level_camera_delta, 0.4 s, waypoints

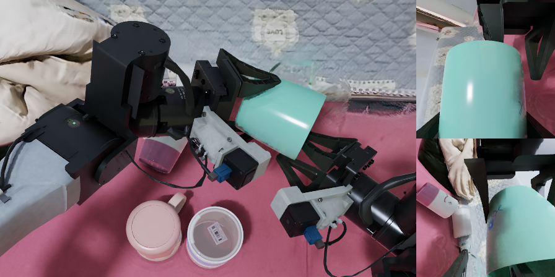R 110 507 198, -71 13 69, 26 -87 43, 45. L 66 468 238, 91 34 22, -23 87 -43, 80. Camera 744, 0 92 38, 100 0 0

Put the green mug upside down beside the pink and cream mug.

R537499481495499498501 L429486509457478495459
